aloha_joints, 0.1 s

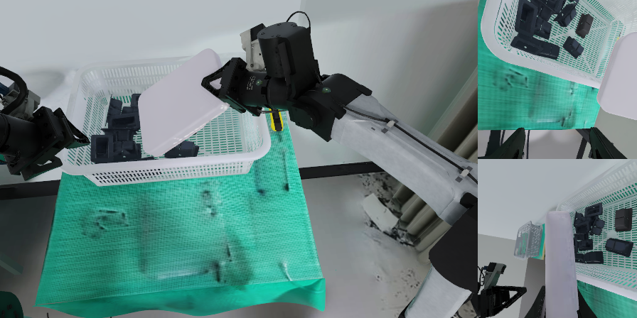R joints 36 101 98 -21 -15 54, 404 43 337, 55 73 -41, 17 -57 -80, 23. L joints 10 86 97 -82 24 -18, 312 298 288, 37 -34 -86, 31 -83 47, 65. Camera -86 29 815, 56 -4 -83, -7 -100 0
[0.182, 1.493, 1.694, -1.430, 0.419, -0.309, 0.70, 0.632, 1.768, 1.708, -0.372, -0.262, 0.948, 0.25]

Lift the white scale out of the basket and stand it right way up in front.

[0.191, 1.441, 1.710, -1.455, 0.270, -0.100, 0.71, 0.706, 1.672, 1.591, -0.285, -0.055, 0.732, 0.07]
